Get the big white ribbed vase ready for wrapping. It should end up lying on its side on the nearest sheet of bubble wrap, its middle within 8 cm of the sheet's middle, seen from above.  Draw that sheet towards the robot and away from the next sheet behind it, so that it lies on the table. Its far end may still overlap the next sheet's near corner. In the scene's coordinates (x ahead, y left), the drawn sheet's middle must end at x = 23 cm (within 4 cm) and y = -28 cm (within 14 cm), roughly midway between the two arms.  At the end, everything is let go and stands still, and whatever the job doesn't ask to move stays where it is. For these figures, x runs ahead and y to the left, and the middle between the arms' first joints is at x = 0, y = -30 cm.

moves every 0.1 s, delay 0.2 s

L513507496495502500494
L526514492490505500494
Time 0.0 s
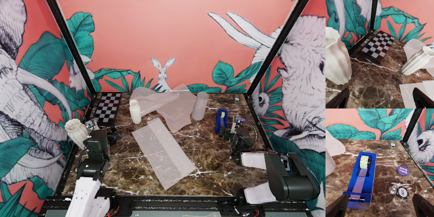C550 R603691379526534591597486478097 L433664354471542586589478540098

L535519488486506500500
L521512489490501501500
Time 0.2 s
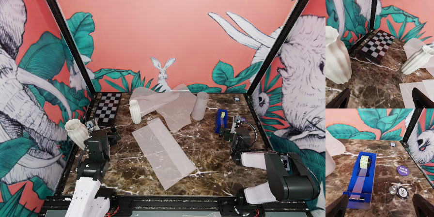C550 R603691379526534591597486478097 L436665353474544586590479538094

L517508489490499501494
L519507488490498501494
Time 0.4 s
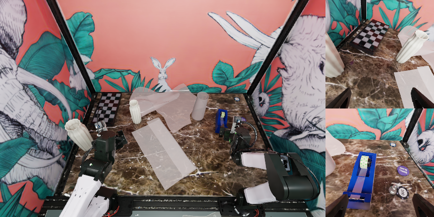C550 R603691379526534591597486478097 L444670352481551584593482532092

L527509487488500501500
L518506490492499501500
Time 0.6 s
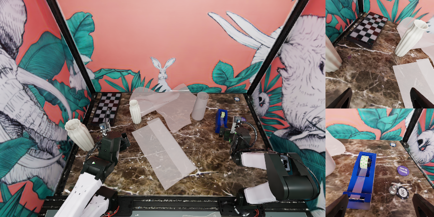C550 R603691379526534591597486478097 L447672350482556581593484532088

L514507489492498501493
L517508489491498501493
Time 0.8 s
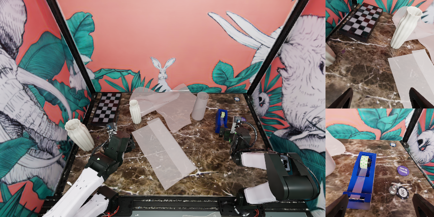C550 R603691379526534591597486478097 L454675348486562577595487528087

L528508488489501501500
L520504492492500501500
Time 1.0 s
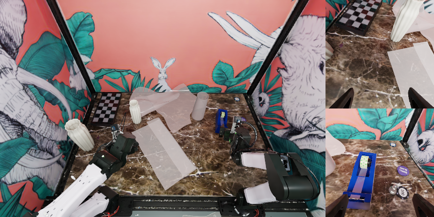C550 R603691379526534591597486478097 L457678346486566573595489528082

L518507491491499501494
L521508489491500501494
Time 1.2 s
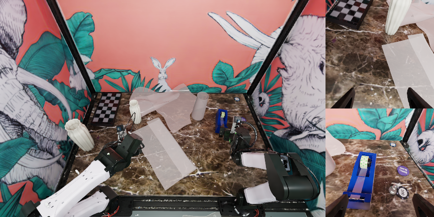C550 R603691379526534591597486478097 L463680345489571569597491524080

L531509489489502500500
L523506492492502500500
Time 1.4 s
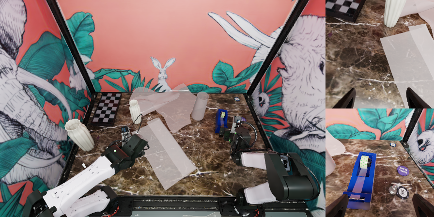C550 R603691379526534591597486478097 L466683343488575565597494524076

L523508491490501500493
L527509489489503499493
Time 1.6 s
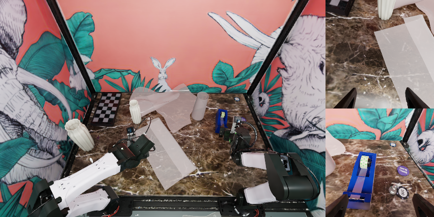C550 R603691379526534591597486478097 L472685341489579561598497521075

L536512487486505499500
L526509489489503499500
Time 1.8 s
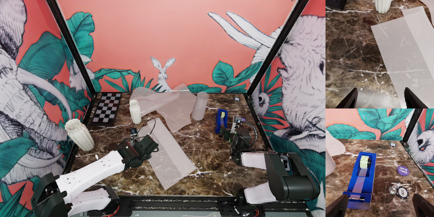C550 R603691379526534591597486478097 L475687340490582557598498520070

L526509489489503499494
L529510488488504499494
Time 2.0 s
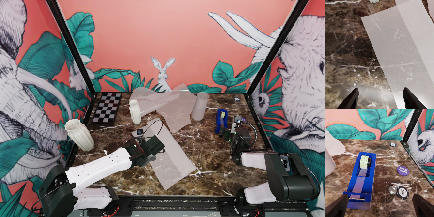C550 R603691379526534591597486478097 L481690338492585551599499517068

L535513487486505500500
L527511488489504500500
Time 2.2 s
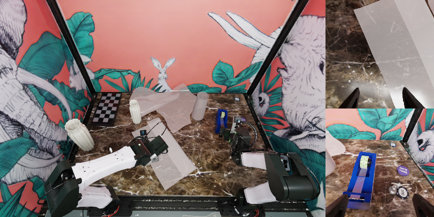C550 R603691379526534591597486478097 L485692337493588547599499515064

L523508489490503500493
L519506491491503500493
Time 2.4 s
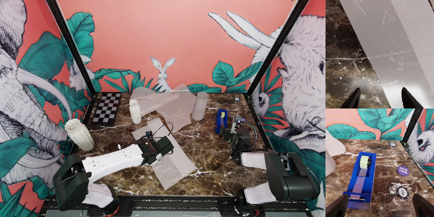C550 R603691379526534591597486478097 L490695335495591541599501512063

L519505493492503500500
L516505493493503501500
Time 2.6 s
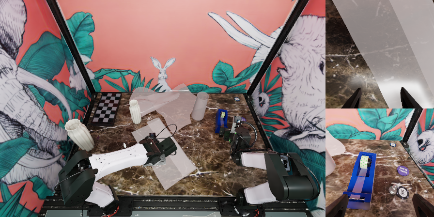C550 R603691379526534591597486478097 L494697334496593537600501510058

L513503493494503501500
L512501494495502501500
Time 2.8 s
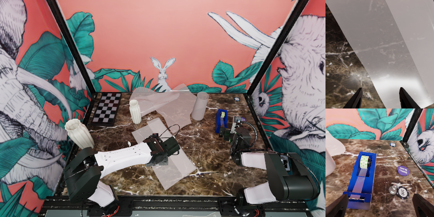C550 R603691379526534591597486478097 L497698333496594533600501508056

L510501495496502501500
L509501496496501501500
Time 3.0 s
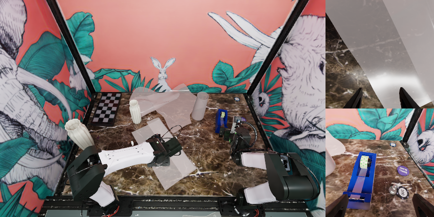C550 R603691379526534591597486478097 L499699332497595531600501507056

L508501496496501501500
L509501497496501501500
